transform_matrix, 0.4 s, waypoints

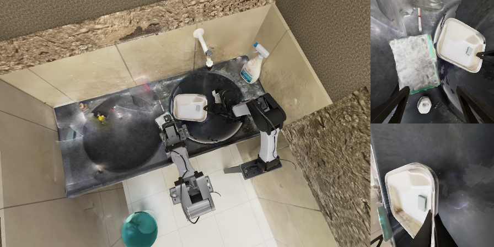R 408 -40 -51, 44 54 -72, -27 -69 -68, 4. L 312 178 40, 54 -14 -83, 0 -99 16, 91. Camera 69 201 1025, 26 -9 -96, -31 -95 0
right matrix: 0.859 -0.268 0.435 0.408 -0.488 -0.686 0.540 -0.040 0.154 -0.676 -0.720 -0.051; gripper: 0.004
left matrix: 0.843 -0.003 0.537 0.312 0.083 -0.987 -0.135 0.178 0.531 0.159 -0.832 0.040; gripper: 0.091

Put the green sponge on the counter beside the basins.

right matrix: 0.858 -0.257 0.445 0.406 -0.490 -0.672 0.555 -0.041 0.156 -0.695 -0.702 -0.054; gripper: 0.000
left matrix: 0.715 0.172 0.677 0.326 0.122 -0.985 0.121 0.199 0.688 -0.004 -0.726 0.048; gripper: 0.092
